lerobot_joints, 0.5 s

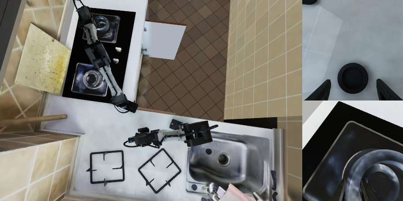R joints -136 142 121 -30 0 0, -449 -673 76, -45 -44 -78, -70 71 0, 24. L joints -57 85 34 -12 0 0, 168 -28 26, 25 -38 -89, -83 -55 0, 71. Camera 53 3 1070, -14 -6 -99, -38 92 0
{"right_j1.pos": -135.7, "right_j2.pos": 141.8, "right_j3.pos": 121.4, "right_j4.pos": -30.5, "right_j5.pos": -0.1, "right_j6.pos": 0.0, "right_grip.pos": 26, "left_j1.pos": -57.2, "left_j2.pos": 84.8, "left_j3.pos": 33.7, "left_j4.pos": -11.6, "left_j5.pos": -0.2, "left_j6.pos": -0.4, "left_grip.pos": 76}

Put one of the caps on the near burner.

{"right_j1.pos": -135.7, "right_j2.pos": 142.6, "right_j3.pos": 121.4, "right_j4.pos": -30.0, "right_j5.pos": 0.1, "right_j6.pos": -0.3, "right_grip.pos": 0, "left_j1.pos": -57.1, "left_j2.pos": 87.3, "left_j3.pos": 32.1, "left_j4.pos": -5.3, "left_j5.pos": -0.2, "left_j6.pos": -0.8, "left_grip.pos": 76}
